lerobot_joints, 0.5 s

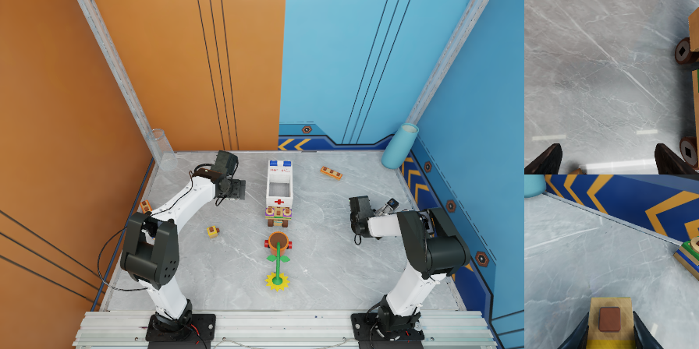R joints 7 102 39 4 51 50, 344 -396 31, 41 -74 -54, -86 -51 4, 31. L joints -20 99 78 -39 -7 -14, 413 184 136, 51 -4 -86, -7 -100 1, 85. Camera -135 58 871, 65 1 -76, 0 -100 -1
{"right_j1.pos": 6.7, "right_j2.pos": 102.1, "right_j3.pos": 38.8, "right_j4.pos": 3.9, "right_j5.pos": 50.9, "right_j6.pos": 49.9, "right_grip.pos": 33, "left_j1.pos": -19.6, "left_j2.pos": 98.9, "left_j3.pos": 77.7, "left_j4.pos": -39.1, "left_j5.pos": -7.4, "left_j6.pos": -13.6, "left_grip.pos": 90}

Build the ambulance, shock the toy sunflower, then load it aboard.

{"right_j1.pos": 6.3, "right_j2.pos": 106.5, "right_j3.pos": 39.2, "right_j4.pos": 9.9, "right_j5.pos": 50.4, "right_j6.pos": 50.3, "right_grip.pos": 0, "left_j1.pos": -19.6, "left_j2.pos": 98.9, "left_j3.pos": 77.7, "left_j4.pos": -39.1, "left_j5.pos": -7.4, "left_j6.pos": -13.6, "left_grip.pos": 90}
